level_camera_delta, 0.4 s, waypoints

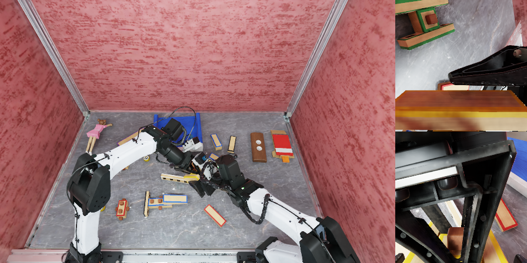R 7 750 400, -66 56 51, 62 3 78, 89. L -6 745 410, 70 65 -29, 53 -75 -39, 31. Camera 893, 0 77 64, 100 0 0

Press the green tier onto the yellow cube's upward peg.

R497500503500501501501 L500500501500500500469
